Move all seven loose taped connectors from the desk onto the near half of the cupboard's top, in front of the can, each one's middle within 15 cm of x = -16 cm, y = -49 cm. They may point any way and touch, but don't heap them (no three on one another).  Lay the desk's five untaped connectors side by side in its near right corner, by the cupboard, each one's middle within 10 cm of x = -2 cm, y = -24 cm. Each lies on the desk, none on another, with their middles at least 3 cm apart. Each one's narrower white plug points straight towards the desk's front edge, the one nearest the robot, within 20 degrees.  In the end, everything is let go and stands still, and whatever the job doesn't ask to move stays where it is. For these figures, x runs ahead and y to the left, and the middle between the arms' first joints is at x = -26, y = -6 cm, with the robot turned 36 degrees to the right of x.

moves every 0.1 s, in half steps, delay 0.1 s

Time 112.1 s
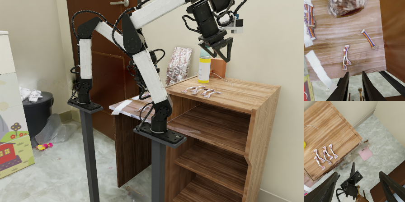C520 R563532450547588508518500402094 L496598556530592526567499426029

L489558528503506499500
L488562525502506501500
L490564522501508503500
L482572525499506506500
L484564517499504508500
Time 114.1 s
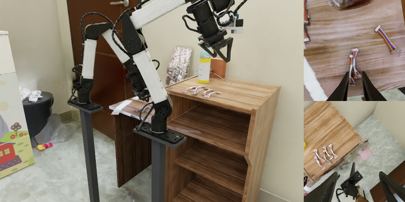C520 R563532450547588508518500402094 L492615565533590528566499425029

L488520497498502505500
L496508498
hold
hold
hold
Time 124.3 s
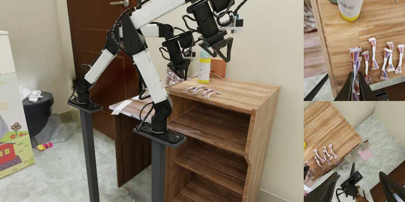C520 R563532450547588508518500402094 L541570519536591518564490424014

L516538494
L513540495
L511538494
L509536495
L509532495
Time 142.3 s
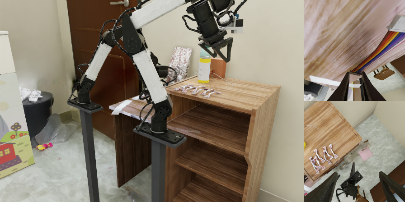C520 R563533450547588508518500402094 L496616560495600497504497400027

L510482511500658489500
L510482511500658489500
L510482511500658489500
L510480511500658489500
L523482502507628485500
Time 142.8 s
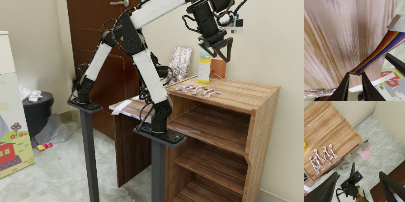C520 R563533450547588508518500402094 L496616560495600497422494438027

L536484494514600480500
L548484487519576473500
L557480482521564468500
L565478477520558465500
L569478479519554463500
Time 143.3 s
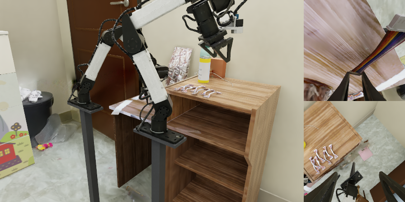C520 R563533450547588508518500402094 L499617558502600503401502488027

L572478482518552460500
L573478480516550459500
L584476474515548458500
L594476468512544459500
L580474473509532467500
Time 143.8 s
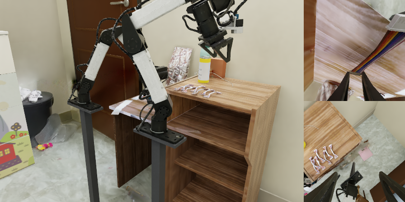C520 R563533450547588508518500402094 L507619554519598508403517517027

L568490476505522474500
L556506479503512484500
L552516477501508487500
L545516479500506489500
L542512486499506488500
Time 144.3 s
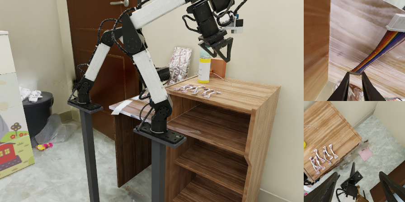C520 R563533450547588508518500402094 L514620550526596508407523527027

L538506493499504487500
L535508496499502487500
L532504497500502489500
L528506495500502489500
L527510495500502491500
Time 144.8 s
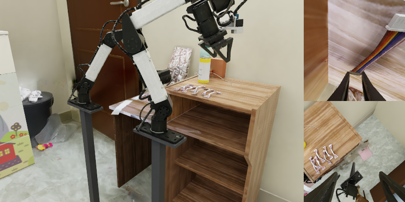C520 R563533450547588508518500402094 L516623550528596508407524528027

L527510495500502491500
L525510494500502491500
L525506494500502491500
L525502494500502491500
L523502493500502491500
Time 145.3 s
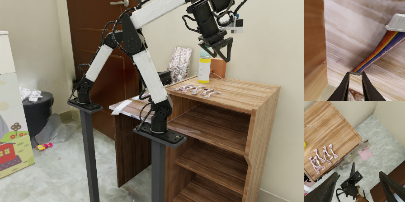C520 R563533450547588508518500402094 L517625550528596508407525528027

L521502492500502491500
L521502492500502491500
L519502493499502493500
L517502492499502493500
L514502493498502495500
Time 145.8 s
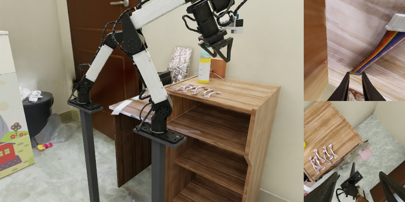C520 R563533450547588508518500402094 L518625550530595509408526528027

L511500494
L506500496
L503498497
hold
hold
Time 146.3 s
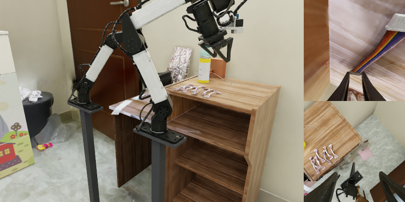C520 R563533450547588508518500402094 L519626550532594509408528529027

hold
L501500498498500499514
L501500498498500499511
L501500498498500499506
hold
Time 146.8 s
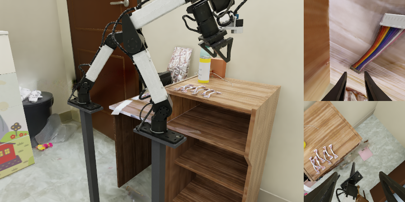C520 R563533450547588508518500402094 L519626550532594509409528529039

hold
hold
L490474498
L479450497
L466440513499488508500
L456430529497478512500
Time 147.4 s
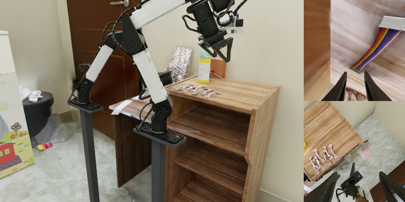C520 R563533450547588508518500402094 L519625549532595508409528529039

L452442548494466517500
L450456563493456521500
L450462576492450523500
L448466575492450523500
L444472571491450525500
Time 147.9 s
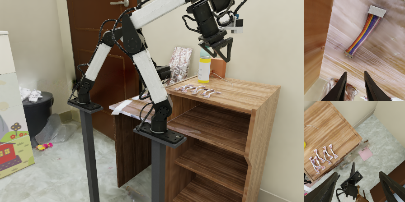C520 R563533450547588508518500402094 L513618556522597508403521510039

L439482567489450528500
L434488564487450529500
L432496563484450530500
L427498559480450530500
L429498556478450529500
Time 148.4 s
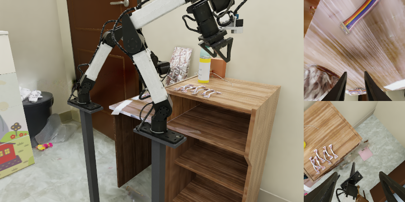C520 R563533450547588508518500402094 L507615570510599507403512480039

L443496533479428521500
L455496512484408515500
L466496493486390511500
L473496492490378508500
L476496494490372508500
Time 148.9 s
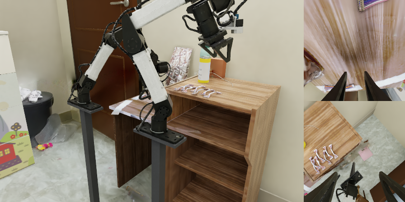C520 R563533450547588508518500402094 L502615577503600502423503437039

L477496496492370507500
L479496497492368507500
L481496498492368507500
L481496498495368506500
L483496499495366506500
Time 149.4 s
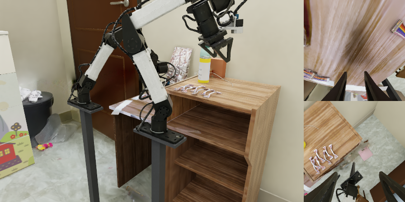C520 R563533450547588508518500402094 L501615576502600501487501401039

L467492520499392508500
L450488543502420510500
L438484560506442511500
L427482574508452512500
L422478579509458513500
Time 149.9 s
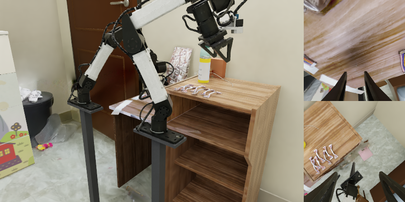C520 R563533450547588508518500402094 L498615580502600500540500408039

L421474576513462515500
L425472578514464517500
L431468580516462518500
L442468588516458518500
L455472594518456519500
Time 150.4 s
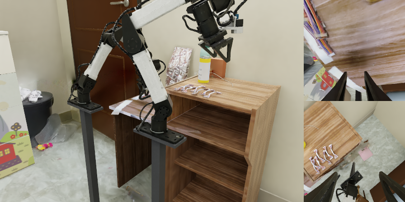C520 R563533450547588508518500402094 L489613594497600505560505420039

L469486592515452524500
L476500581511450529500
L472502551508462526500
L473500540505464527500
L471496535505464527500
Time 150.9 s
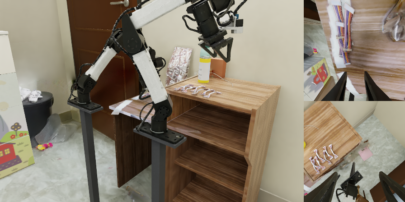C520 R563533450547588508518500402094 L492613609491599511577514437039

L484496545506466525500
L473500531504472524500
L461506518502478525500
L456508511501482522500
L461508513502486521500
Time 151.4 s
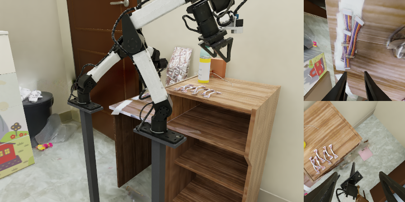C520 R563533450547588508518500402094 L496614615485598511584519450039

L465508515502488519500
L466508517502488519500
L466508517502488519500
L466508517502488519500
L463504514503490517500
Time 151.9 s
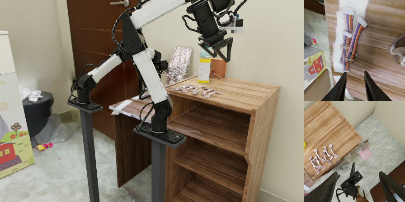C520 R563533450547588508518500402094 L496617616482598510586520454039

L460498510503492517500
L460494510503494517500
L460494510503496517500
L461494509503496517500
L461494509502496516500
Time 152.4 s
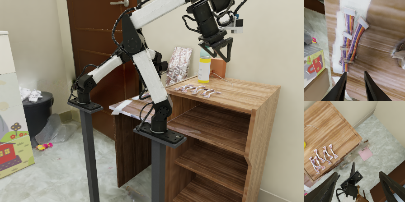C520 R563533450547588508518500402094 L496618616481598510587521455039

L465496508502496514500
L474496508502496510500
L487498505
L496500500
hold
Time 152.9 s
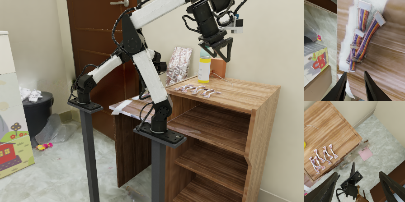C520 R563533450547588508518500402094 L491617618474596511586528458039

L505502498
L505502498
L505502498
L505500498
L505500498
L504500500
L503506508497504497500
L503512517498508495500
L505514513497508497500
L502514510497508497500
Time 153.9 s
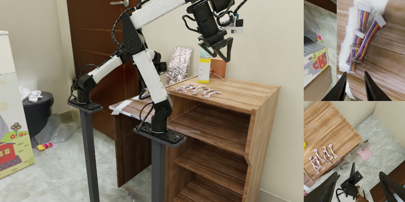C520 R563533450547588508518500402094 L491618618474596511586528457039

L504510511498506495500
L505508509498506495500
L505514509498504495500
L505522509498504495500
L505528509499504493500
